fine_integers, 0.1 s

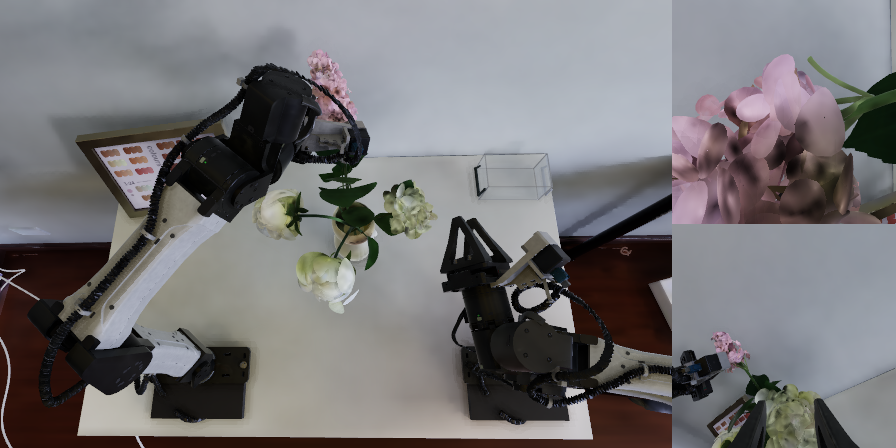R 187 -162 325, 99 16 5, 15 -69 -71, 35. L 379 70 352, 81 -21 -55, -51 19 -84, 0. Camera -4 -2 910, 32 4 -95, 0 -100 -4
18676,-16212,32486,-17175,5534,-16835,3476,37865,7000,35161,-13760,18800,-9736,0

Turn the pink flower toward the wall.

18676,-16213,32493,-17175,5534,-16835,3580,38894,4465,36598,-13884,18376,-10606,0
